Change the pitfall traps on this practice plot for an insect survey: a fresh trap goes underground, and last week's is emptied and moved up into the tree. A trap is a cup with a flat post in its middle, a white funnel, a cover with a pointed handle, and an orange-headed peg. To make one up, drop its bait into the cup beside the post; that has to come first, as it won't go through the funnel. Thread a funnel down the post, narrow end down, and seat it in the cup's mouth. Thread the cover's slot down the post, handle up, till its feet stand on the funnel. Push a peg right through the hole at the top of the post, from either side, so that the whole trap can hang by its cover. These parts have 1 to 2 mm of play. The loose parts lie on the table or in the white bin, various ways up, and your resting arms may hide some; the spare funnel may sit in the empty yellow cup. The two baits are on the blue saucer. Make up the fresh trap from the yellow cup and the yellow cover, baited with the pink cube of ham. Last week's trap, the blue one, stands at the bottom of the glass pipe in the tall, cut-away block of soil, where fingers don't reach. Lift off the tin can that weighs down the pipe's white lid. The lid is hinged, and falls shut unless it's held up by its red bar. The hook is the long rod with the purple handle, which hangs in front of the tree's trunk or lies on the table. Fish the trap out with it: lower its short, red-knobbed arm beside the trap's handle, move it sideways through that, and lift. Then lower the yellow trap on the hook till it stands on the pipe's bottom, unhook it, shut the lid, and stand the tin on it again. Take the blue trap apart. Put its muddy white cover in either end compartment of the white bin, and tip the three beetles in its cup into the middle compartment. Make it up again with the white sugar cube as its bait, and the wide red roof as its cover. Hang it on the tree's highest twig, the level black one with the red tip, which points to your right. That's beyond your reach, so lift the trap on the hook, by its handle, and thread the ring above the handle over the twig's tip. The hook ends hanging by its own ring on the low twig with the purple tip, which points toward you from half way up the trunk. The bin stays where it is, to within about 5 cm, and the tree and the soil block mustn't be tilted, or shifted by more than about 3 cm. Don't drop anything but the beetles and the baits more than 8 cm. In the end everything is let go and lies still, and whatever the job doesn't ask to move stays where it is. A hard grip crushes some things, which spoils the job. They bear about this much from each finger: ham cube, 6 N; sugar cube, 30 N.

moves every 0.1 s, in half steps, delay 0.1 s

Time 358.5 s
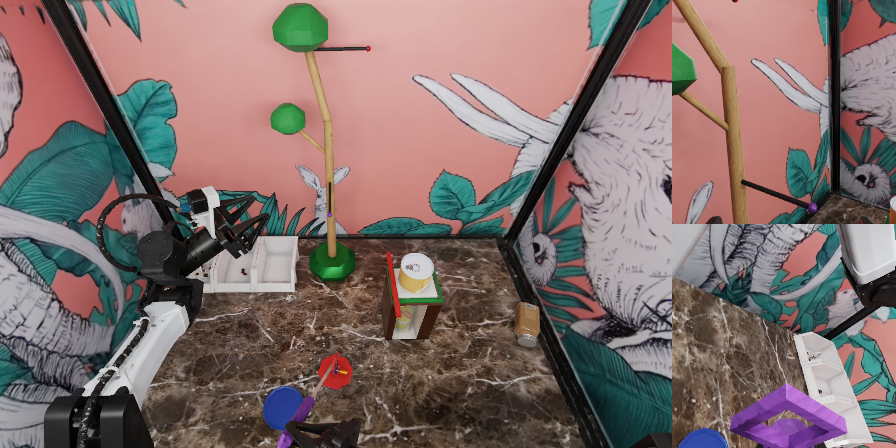C545 R483642283414519547522430568018 L465609377578473557560504420058

L498400625496482475500
L500408626493484475500
L503414608498488478500
L506422591504490481500
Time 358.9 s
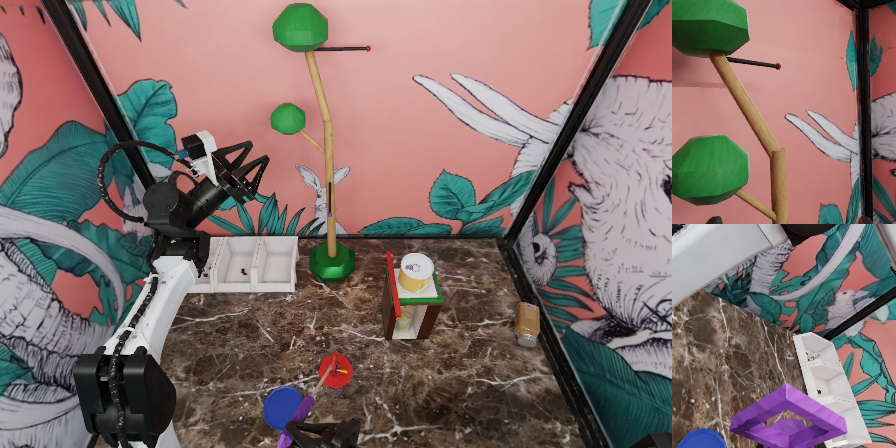C545 R483642283414519547521430568018 L465588394571461558565504424058

L505462560498492487500
L504496541492494491500
L504520530488496493500
L504518525490498494500
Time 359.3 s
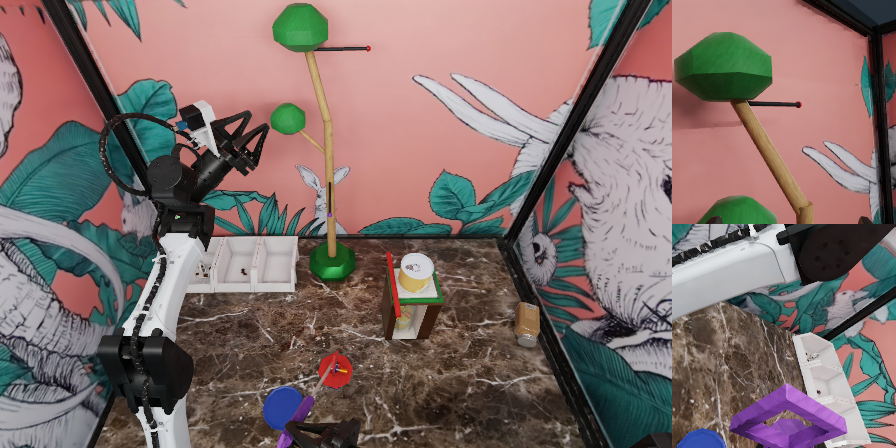C545 R483642283414519547521430568018 L465579401568455558567505426058

L504516521491498495500
L504516521491498495500
L505514519493498496500
L504510514
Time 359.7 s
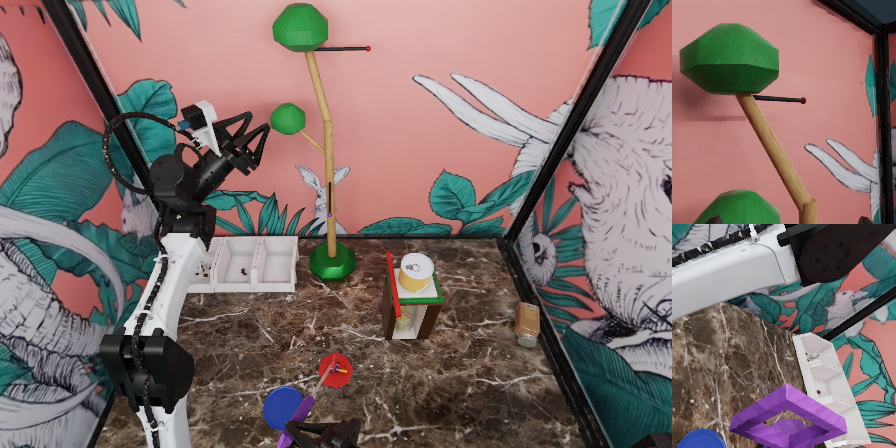C545 R483642283414519547521430568018 L466580403567456560568501426058

L502504505
hold
L498494495
L498494495
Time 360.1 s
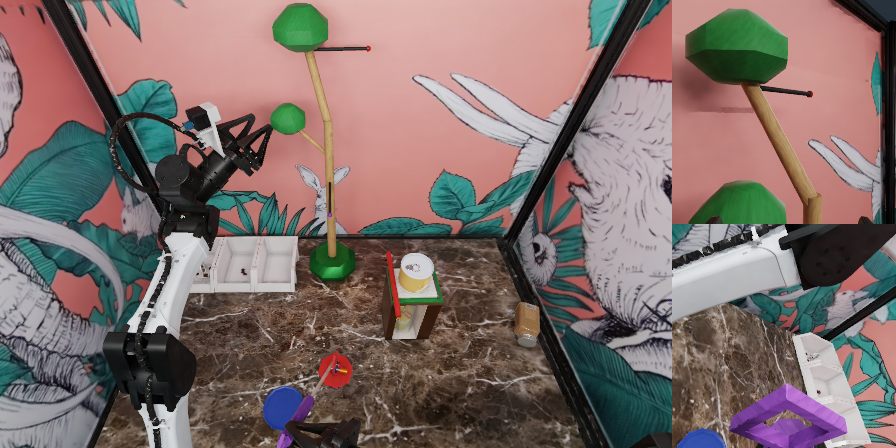C545 R483642283414519547521430568018 L466582405566457562568499427058

L500494496
L498494495
L500494496
L500494496
L500494496
L500496496
L500496496
L500496496
R502490504505496496490 L500496496
R507482508508494491490 L499498497
R516460516513490489490 L499498497
R525444525516490488490 L500498496
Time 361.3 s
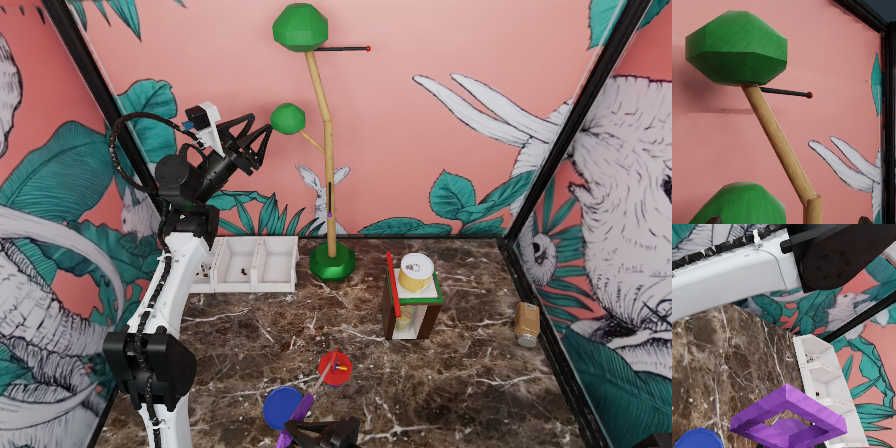C545 R483640284413520546519428567018 L466581405566457562568499427058

R529432530519488488490 L500498496
R527428529519486488490 L499498497
R527432529518486485490
R526438526518486485490
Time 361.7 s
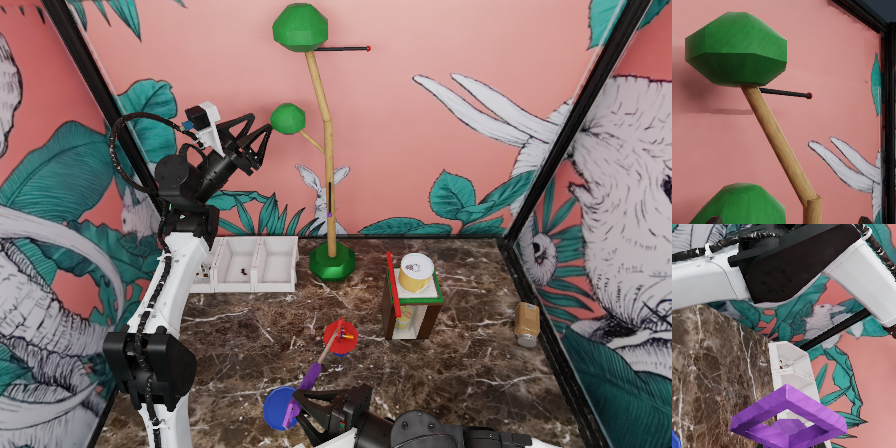C545 R487625290412517545516423561018 L466581405566456562568499427058

R526440526518484485490
R526440524518484485490
R525440525518484485490
R521442524518482485490
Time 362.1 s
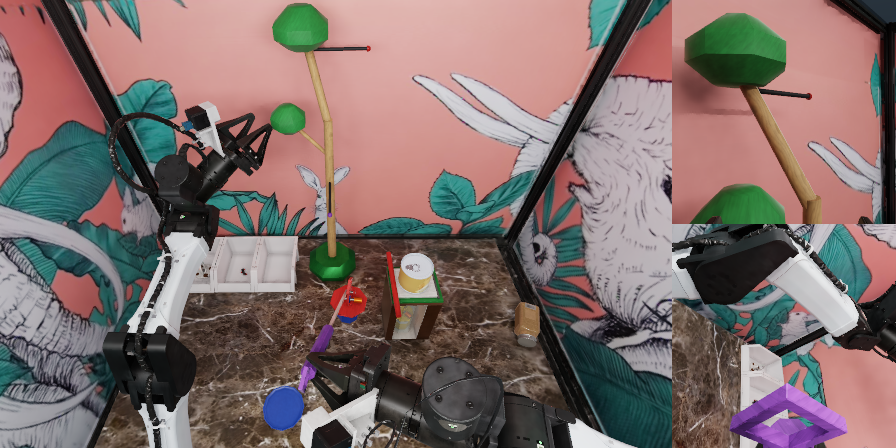C545 R494610297411514544513417554018 L466581404566456561568499427058

R517452526519482483490
R516458525517480482490
R517454526518480485490
R518450529521478487490
